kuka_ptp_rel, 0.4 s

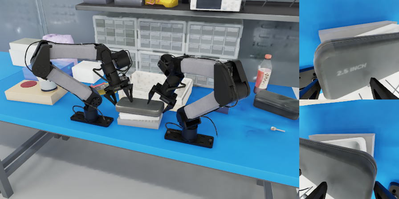R joints 50 43 33 -57 -15 52, 72 -67 92, 3 46 -89, 2 -89 -46, 75. L joints -45 44 35 -66 21 -49, 60 90 94, -9 -41 -91, 4 -91 41, 80. Camera -820 -332 635, 83 28 -48, 32 -95 0

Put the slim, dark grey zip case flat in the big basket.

R: PTP_REL {A1 -4.03, A2 4.06, A3 9.68, A4 -8.61, A5 -3.11, A6 -5.30}
R: GRIP(74.7)
L: PTP_REL {A1 4.24, A2 4.47, A3 9.91, A4 -8.77, A5 2.36, A6 6.50}
L: GRIP(80.0)
